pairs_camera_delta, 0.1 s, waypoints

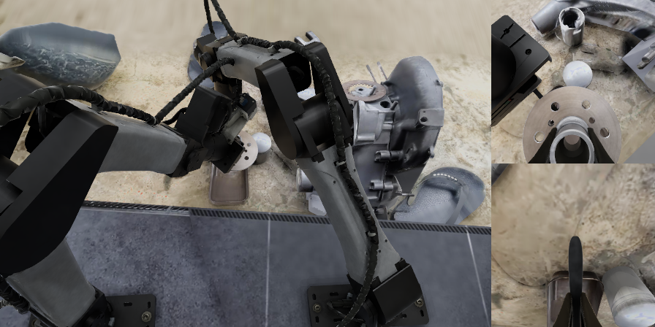R -42 -95 808, -3 44 90, 100 -6 6, 10. L -25 -40 700, 38 -6 92, 74 62 -26, 30. Camera 775, 3 -41 -91

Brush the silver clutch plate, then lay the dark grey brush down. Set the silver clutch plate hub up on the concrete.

R: position x=+2 y=+0 z=+3 rotation rx=+0.1 ry=+0.1 rz=+0.0 grip=-10 | L: position x=+2 y=-6 z=-6 rotation rx=+0.7 ry=+0.3 rz=-0.1 grip=-30
